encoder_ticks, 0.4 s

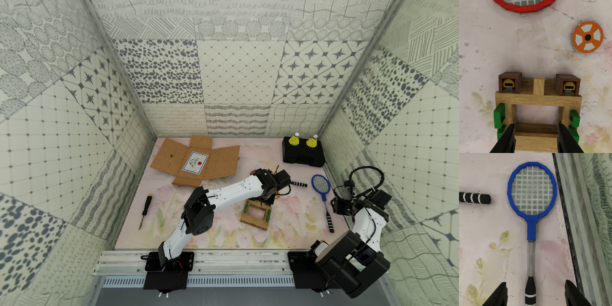R joints -51 63 40 -38 -24 -38, 217 -463 109, 57 -9 -81, -12 -99 3, 52. L joints -64 126 117 -70 -12 -43, 242 -100 118, 26 -8 -96, -32 -95 -1, 37. Camera -94 53 859, 63 0 -77, 0 -100 0
1471,2763,2498,1616,1776,1618,52,1322,3476,3383,1246,1906,1553,37

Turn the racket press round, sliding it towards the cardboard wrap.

1464,2760,2491,1597,1773,1625,52,1319,3480,3382,1244,1903,1554,38
